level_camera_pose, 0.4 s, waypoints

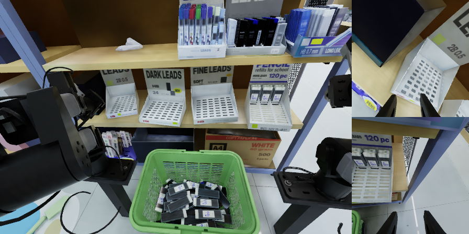R 394 220 342, 31 57 76, 95 -18 -26, 39. L -344 311 528, -10 48 87, 73 -56 39, 34. Camera 405, -5 61 79, 100 8 0
R598555335531557576595482474039 L414578382490548587573444539034

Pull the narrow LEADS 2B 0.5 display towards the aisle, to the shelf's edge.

R592556340519549585594465499038 L412578388486541590591469528035
